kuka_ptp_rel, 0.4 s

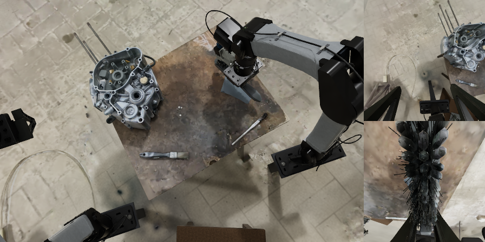R joints 22 103 72 -61 0 0, 289 -221 65, -3 -1 -100, 38 -92 0, 28. L joints 12 78 97 -84 6 12, 277 382 299, 43 -1 -90, -2 -100 0, 92. Camera -3 -3 843, 28 1 -96, -31 -94 -10

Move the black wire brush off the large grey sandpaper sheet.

R: PTP_REL {A1 0.19, A2 2.90, A3 3.51, A4 -1.35, A5 0.12, A6 -3.32}
R: GRIP(0.0)
